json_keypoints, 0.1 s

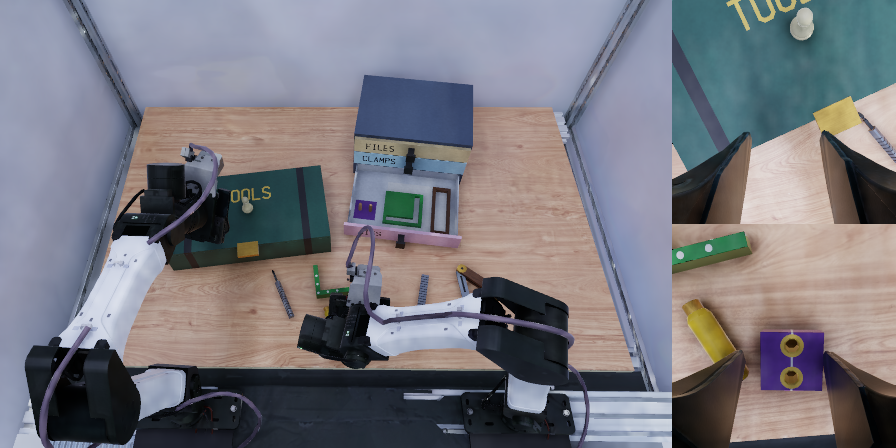R 157 -14 33, 67 -6 -74, -9 -100 0, 59. L 320 272 161, 67 -19 -72, -26 -96 0, 51. Camera -176 13 974, 52 2 -85, 1 -100 -1
{"right": {"points": [77.1, -6.0, 121.8, 161.1, 25.7, 32.9, 153.9, -52.8, 33.0]}, "left": {"points": [239.7, 294.7, 247.3, 311.2, 238.3, 161.5, 329.8, 306.4, 161.3]}}

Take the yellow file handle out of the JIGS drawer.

{"right": {"points": [78.4, -11.0, 113.3, 161.2, 19.9, 23.2, 153.9, -58.2, 23.8]}, "left": {"points": [239.8, 294.8, 247.4, 311.0, 237.9, 161.5, 329.9, 306.9, 161.2]}}
